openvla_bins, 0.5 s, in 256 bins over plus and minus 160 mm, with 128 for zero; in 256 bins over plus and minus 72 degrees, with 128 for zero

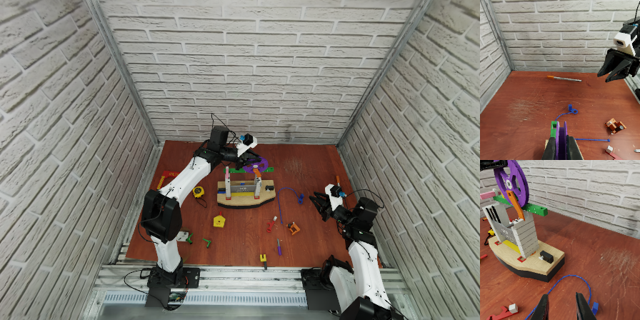R 305 149 788, -62 -46 63, 77 -49 40, 25. L 72 -6 783, 96 13 24, 4 79 -61, 10. Camera 915, 2 -62 -79

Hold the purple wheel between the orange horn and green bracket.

128 128 128 128 128 128 66 128 133 134 128 128 128 0
